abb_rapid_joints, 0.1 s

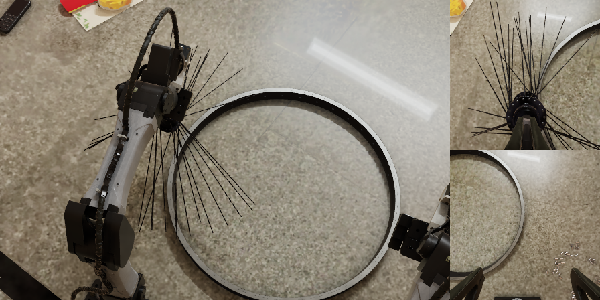R joints -14 78 99 -84 -7 -11, 277 -277 306, 46 1 -89, -2 -100 -2, 93. L joints 7 94 96 -60 -5 8, 406 293 250, 52 15 -84, 5 -99 -15, 9. Camera -146 -59 1276, 42 17 -89, 38 -93 0
T_ROB_R: MoveAbsJ [-13.8,77.7,99.1,-84.4,-6.9,-10.9], vmax, fine, tool0;
T_ROB_R: g_MoveTo 93.2;
T_ROB_L: MoveAbsJ [6.7,93.7,96.5,-59.9,-5.2,7.6], vmax, fine, tool0;
T_ROB_L: g_MoveTo 8.7;

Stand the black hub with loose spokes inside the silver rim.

T_ROB_L: MoveAbsJ [-0.1,94.3,97.0,-61.7,-7.8,4.7], vmax, fine, tool0;
T_ROB_L: g_MoveTo 0.6;
